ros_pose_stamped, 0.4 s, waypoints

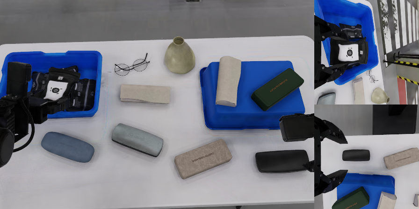R 364 -372 144, 9 1 -100, 100 3 9, 83. L 555 298 109, 68 -16 -71, -23 -97 0, 70. Camera 136 7 852, 46 -1 -89, -3 -100 0
right_pose: {position: {x: 0.3637, y: -0.3718, z: 0.1440}, orientation: {x: 0.696, y: 0.717, z: 0.033, w: 0.029}}
right_gripper: {position: 0.0832}
left_pose: {position: {x: 0.5549, y: 0.2976, z: 0.1095}, orientation: {x: 0.919, y: -0.106, z: 0.376, w: 0.044}}
left_gripper: {position: 0.0697}

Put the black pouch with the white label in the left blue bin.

right_pose: {position: {x: 0.3632, y: -0.3717, z: 0.1435}, orientation: {x: 0.696, y: 0.717, z: 0.033, w: 0.029}}
right_gripper: {position: 0.0828}
left_pose: {position: {x: 0.5888, y: 0.3338, z: 0.0998}, orientation: {x: 0.923, y: 0.006, z: 0.384, w: 0.000}}
left_gripper: {position: 0.0630}
